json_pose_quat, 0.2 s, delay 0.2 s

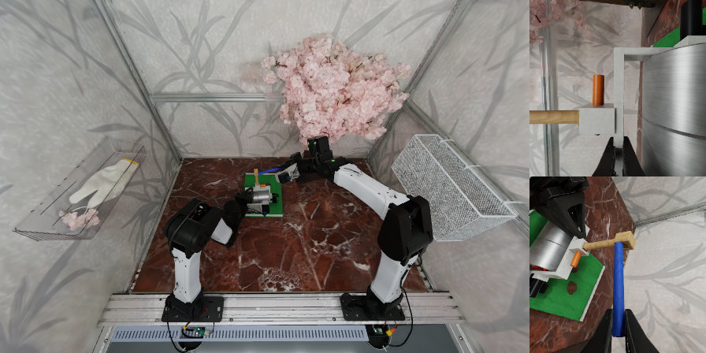R 451 -6 242, 38 78 -50, 51 28 82, 10. L 435 120 114, 93 -36 -7, -9 -2 -100, 8. Camera -54 58 797, 64 0 -77, -1 -100 0
{"right": {"position": [0.451, -0.006, 0.242], "rotation": [0.028, 0.333, 0.800, 0.499], "gripper": 0.010}, "left": {"position": [0.435, 0.120, 0.114], "rotation": [0.373, -0.429, 0.594, -0.569], "gripper": 0.008}}

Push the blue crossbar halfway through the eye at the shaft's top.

{"right": {"position": [0.456, -0.003, 0.247], "rotation": [0.039, 0.342, 0.797, 0.496], "gripper": 0.000}, "left": {"rotation": [0.374, -0.430, 0.594, -0.568], "gripper": 0.000}}
